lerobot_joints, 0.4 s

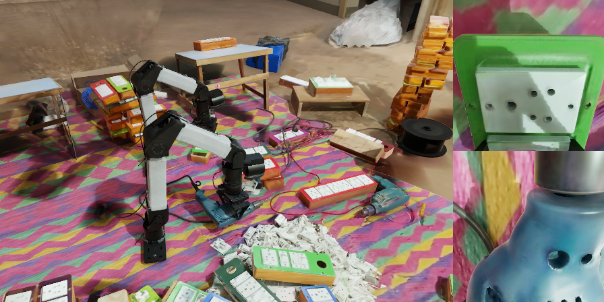R joints 8 95 62 -58 1 -14, 274 -195 66, -2 -1 -100, 36 -93 1, 73. L joints 17 85 55 -54 0 -47, 252 309 79, 10 3 -99, 89 -44 8, 56. Camera 82 -1110 906, 15 83 -54, 98 -18 0
{"right_j1.pos": 7.5, "right_j2.pos": 94.8, "right_j3.pos": 62.0, "right_j4.pos": -58.3, "right_j5.pos": 0.8, "right_j6.pos": -13.6, "right_grip.pos": 77, "left_j1.pos": 17.4, "left_j2.pos": 84.5, "left_j3.pos": 54.6, "left_j4.pos": -53.9, "left_j5.pos": 0.4, "left_j6.pos": -46.7, "left_grip.pos": 59}

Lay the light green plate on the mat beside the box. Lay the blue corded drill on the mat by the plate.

{"right_j1.pos": 14.9, "right_j2.pos": 85.8, "right_j3.pos": 71.7, "right_j4.pos": -73.7, "right_j5.pos": -0.1, "right_j6.pos": -21.7, "right_grip.pos": 34, "left_j1.pos": 12.4, "left_j2.pos": 76.1, "left_j3.pos": 51.2, "left_j4.pos": -58.4, "left_j5.pos": 0.6, "left_j6.pos": -50.9, "left_grip.pos": 16}
